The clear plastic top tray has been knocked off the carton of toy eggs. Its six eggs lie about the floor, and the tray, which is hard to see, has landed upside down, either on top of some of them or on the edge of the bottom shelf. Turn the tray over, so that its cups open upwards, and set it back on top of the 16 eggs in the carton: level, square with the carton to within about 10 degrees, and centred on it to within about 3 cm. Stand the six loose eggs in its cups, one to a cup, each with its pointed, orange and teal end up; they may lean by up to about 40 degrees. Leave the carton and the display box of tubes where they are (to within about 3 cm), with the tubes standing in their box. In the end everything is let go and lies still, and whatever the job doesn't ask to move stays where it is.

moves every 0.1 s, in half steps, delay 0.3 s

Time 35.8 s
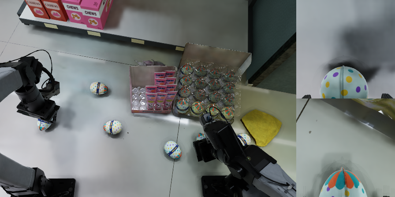C567 R559691292488590541595498531075 L414688311493597479595501470072

R496498498 L494506493
R496498498 L494504495
R496498498 L494504495
L494504495
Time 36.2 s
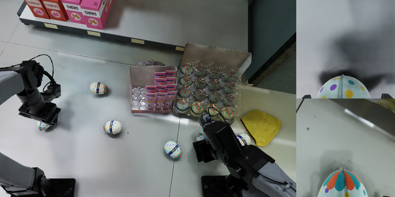C567 R559693292488591540595498532075 L414692310493598479595501469072

L495502498
L496500500
L496500500
hold
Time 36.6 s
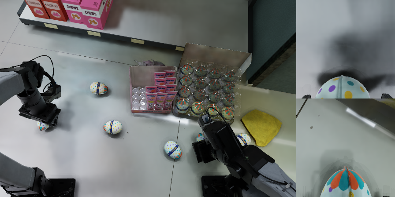C567 R559693291487591539594499534075 L414692310493598479595501469072

hold
hold
hold
hold
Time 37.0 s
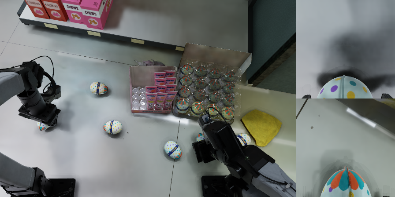C567 R559693291487591539594499534075 L414692310491597479595502469072

R500500500498500499495 L500500500501500498495
R500500500498500499495 L500500500501500498495
R500500500500500500490 L502500501500500500490
R497498501502500501490 L504498502500500500490
R499498502500500500490 L502498501500500500490
R500500500500500500490 L502498501500500500490
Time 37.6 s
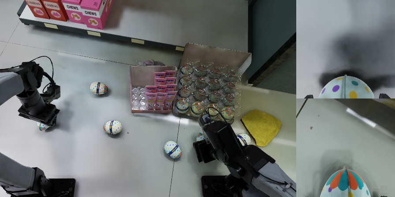C567 R559693291487591539594499534071 L413692310491597479595502469068

R499498502500500500490 L502498501500500500490
R499498502500500500490 L502498501500500500490
R499498502500500500490 L502498501500500500490
R499498502500500500490 L500498500500500500495
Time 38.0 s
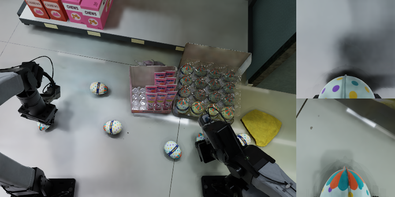C567 R559693291487591539594499534053 L413692310491597479595502469051

R499498502502500501495 L500498500500500500495
R499498502500500500495 L501498503501500498495
R499498502500500500495 L501500503501500498505
R499498502502500501505
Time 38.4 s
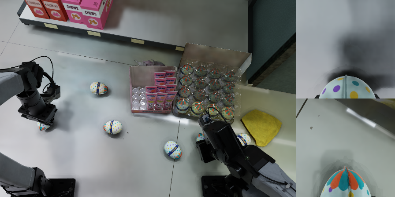C567 R559693291487591539594499534049 L413692310491597479595502469049

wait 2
R496478494500498500500 L503476503500504500500
R494456489500494500500 L507454508502508501500
R466440474497474503500 L516446523505534498500
R434430466499456508500 L527448543512562497500
R406440446496436509500 L537460545512588497500
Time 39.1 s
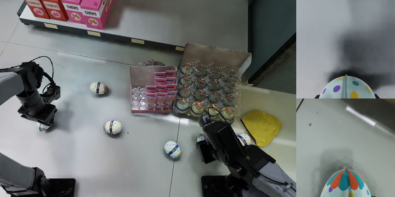C567 R559693291488592538594499534049 L413692309491597478595501469049

R393452430494426508500 L540472542510604498500
R382474421495424506500 L542478543506612501500
R377488418498426505500 L540482547507616503500
R378508425502438505500 L539488550507610503500
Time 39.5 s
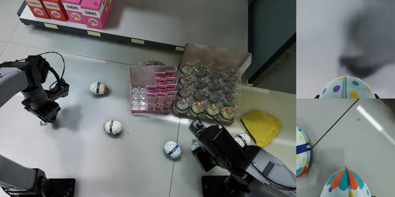C567 R549683283477592531580500560049 L418686312488598482581499442049

R386522431506448505500 L535494544506604505500
R417532450507466503500 L527508537504584506500
R446538469506480501500 L520522529501566507500
R474538488506492501500 L507534514499542506500
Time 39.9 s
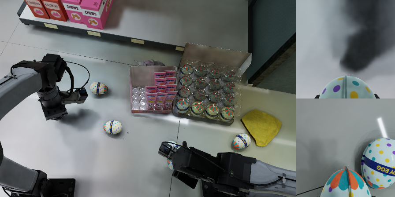C567 R531683271466592518550502587049 L424686316482598491543499410049

R497544497 L501546498495524506500
R511536500 L497538488491512505500
R512522499 L497524488494508504500
R507512499 L500514491497506503500
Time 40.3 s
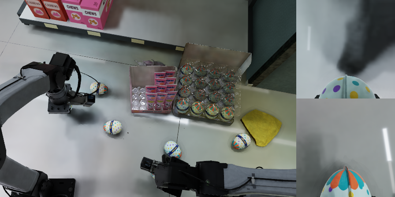C567 R518689264460591513534502594049 L428688324479598504508505400049

R506510501 L500512491497504503500
R506510501 L499510493
R506510501 L499510493
R507508499 L499510493
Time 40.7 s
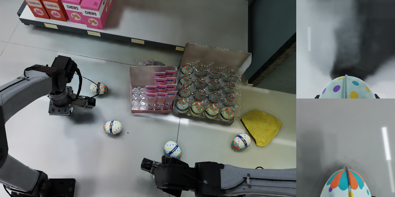C567 R519691264461591513534501594049 L428691323479598502504503400049

R504504500 L500508496
L499506497
hold
hold
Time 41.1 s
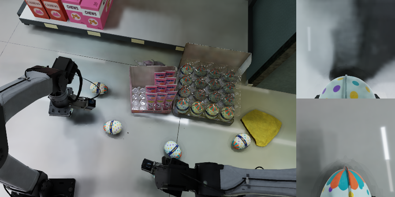C567 R520692264462591514534500594049 L428691322478598502503503400049

hold
R500500500499500502518 L500500500500500500526
R498500499499500502518 L500500500500500500526
R500500500500500500510 L500500500500500500514
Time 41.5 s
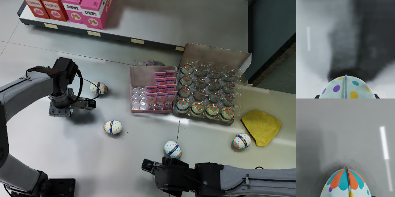C567 R520693264462591515534499594049 L428692322478597502503502400049

hold
hold
hold
hold
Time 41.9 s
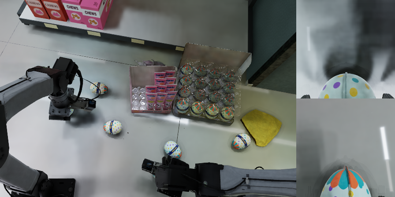C567 R520693264462591515534499594066 L428692322477597502503502400074

hold
L504478500
L509456500
R500500500495500487500 L516420503503494499500
R502500501490502474500 L521384521511488494500
R496496500482500457500 L516392532523454488500
R484488502478502453500 L508416532529422485500
R479490497474500451500 L500446520524398480500
R480492495472498450500 L497458512521388477500
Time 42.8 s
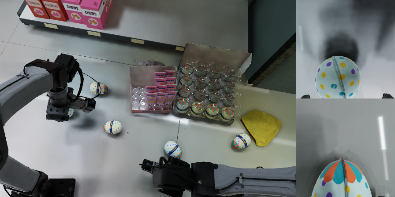C567 R523694264476596513535496594066 L429683319476597495504496400074

R483494494472496450500 L501458513520382476500
R485496495472498450500 L502458514520380476500
R485496495474498460500 L504458515517380477500
R484498497479498469500 L502460514513380477500
